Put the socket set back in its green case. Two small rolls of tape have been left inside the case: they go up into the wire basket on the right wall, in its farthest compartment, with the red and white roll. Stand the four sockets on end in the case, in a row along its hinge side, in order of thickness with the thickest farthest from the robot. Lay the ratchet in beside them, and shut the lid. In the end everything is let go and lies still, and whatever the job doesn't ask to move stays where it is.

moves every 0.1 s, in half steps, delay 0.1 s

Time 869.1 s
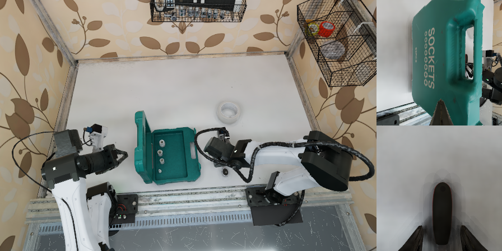C561 R535727342493590544598499517041 L448680323555568549575434508000

R502498500500500500486
R502500500500502500486
R502500500500500500486
R500500500500500500486
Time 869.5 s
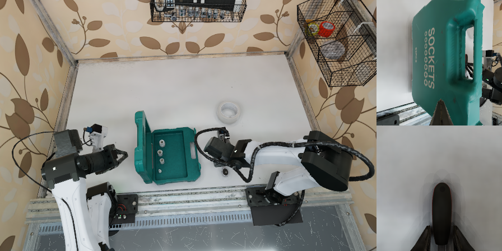C561 R535727342494590544599499517022 L448680323555568549575434508000

R500498500500500500487
R500498500500500500488
R500498500500500500493
R500500500500500500493
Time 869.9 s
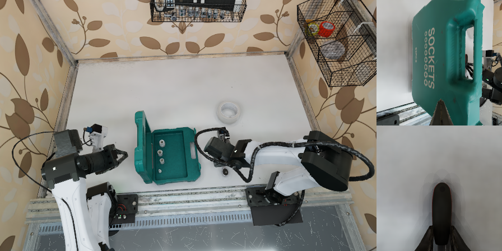C561 R535727342494590543599499517020 L448680323555568549575434508000

R500470500500500500493
R500438500
R476422502498498500490
R447416508498494502490
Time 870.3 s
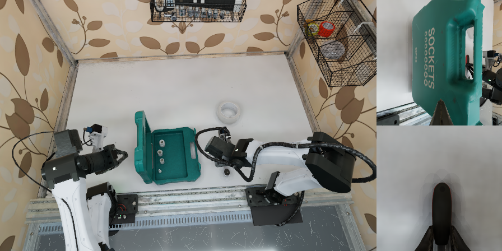C561 R535722342494590543598498517020 L448680323555568549575434508000

R427430507496492500490
R420446500492490497490
R408458499492488497490
R396462500494488498490
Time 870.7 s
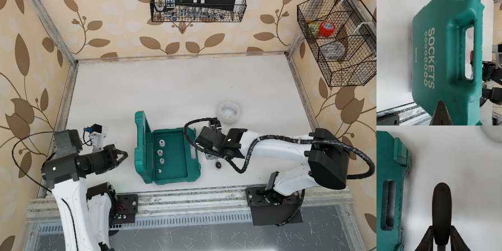C561 R522712344492591541598499522020 L448680323555568549575434508000

R384474501496490500490
R377486503498490500490
R383500503500492502490
R391510504502492502490
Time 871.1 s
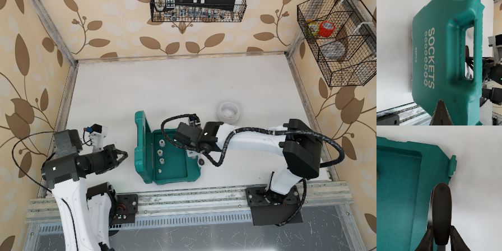C561 R504710346490592539596498528020 L448680323555568549575434508000

R406516503506494502490
R413518506508494505490
R425514506508496507490
R433508511510496507490
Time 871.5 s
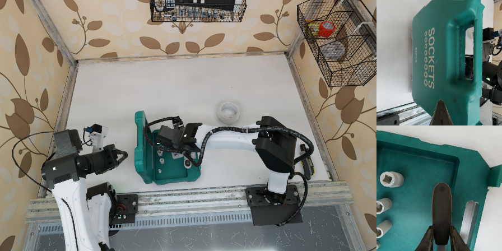C561 R492716345491592538595496532020 L448680323555568549575434508000

R445498512509498509490
R453494511510498507490
R465490509510498507490
R471490508510500507490
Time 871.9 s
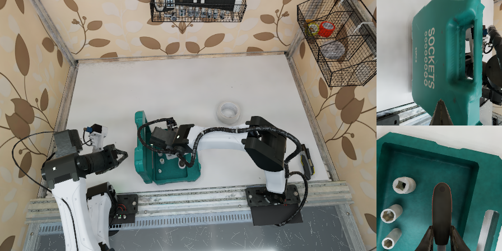C561 R488717346489592538594497533020 L448680323555568549575434508000

R477490506510500505490
R479490506508500505490
R479490506508500505490
R479490506508500505490
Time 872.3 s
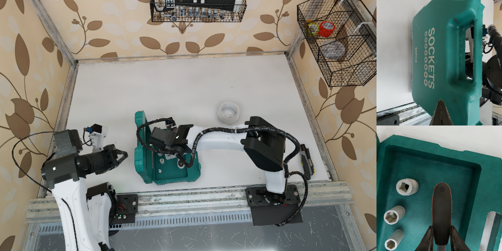C561 R487717346489591539594497533020 L448680323555568549575434508000

R482490505506500504490
R486494503506500504490
R494496504
hold
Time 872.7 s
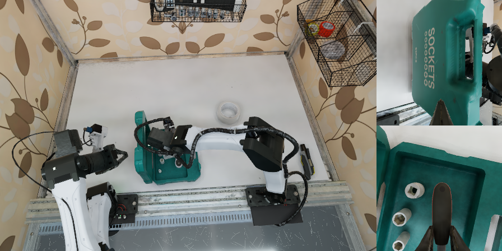C561 R485716347487590542594498533020 L448680323555568549575434508000

hold
hold
hold
R502520500
R502534500
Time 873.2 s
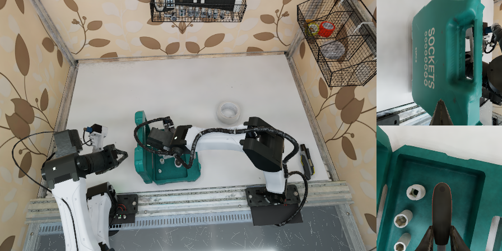C561 R485715347486590542594499533020 L448680323555568549575434508000

R504536500
R508542499
R508536499
R506528500
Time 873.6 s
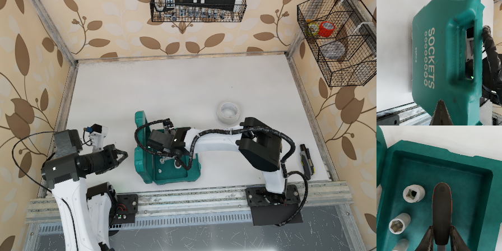C561 R484720347486589542594499533020 L448680323555568549575434508000

R508528499
R506526498
R508524499
R508524499
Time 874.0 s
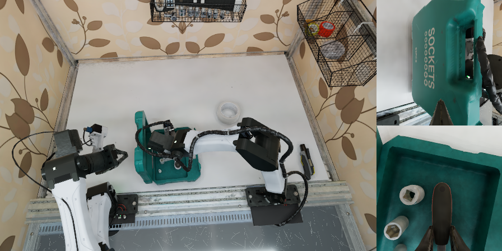C561 R484723347486589543594499533020 L448680323555568549575434508000

R510522499
R510522499
R512522499
R512522499
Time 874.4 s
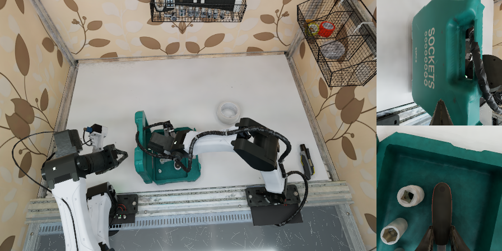C561 R484724347485589543594500533020 L448680323555568549575434508000

R512522499
R512520499
R510516499
R512514499
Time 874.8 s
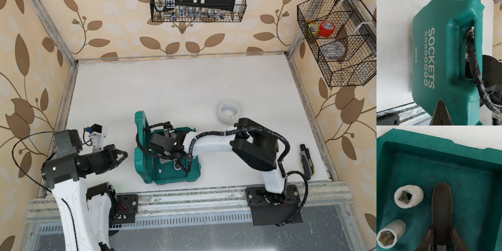C561 R484725347485589543594500533020 L448680323555568549575434508000

R512514499
R512512499
R512512497
R512512497
R512512497
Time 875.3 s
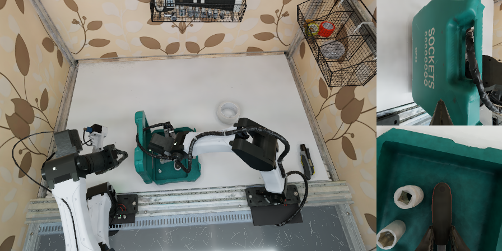C561 R484726347485589543594500533020 L448680323555568549575434508000

R512510497496502494490
R510508497496500494490
R510508495496500494490
R508506495
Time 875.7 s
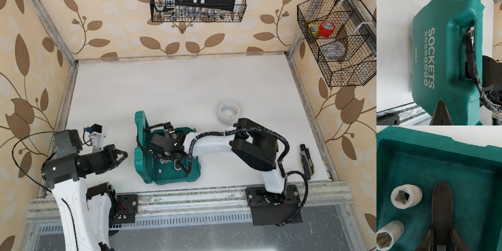C561 R484726347485589543594500533020 L448680323555568549575434508000

R506506496
R506506496
R504504496
R502504496
R504504496
R504504498
R504504498
R502504496
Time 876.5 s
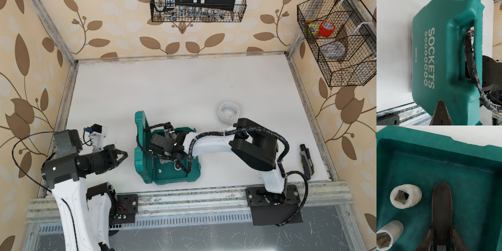C561 R484726347486589543594499533020 L448680323555568549575434508000

R502504496
R502504496
R504504498
R502504498
R502504498498500500514
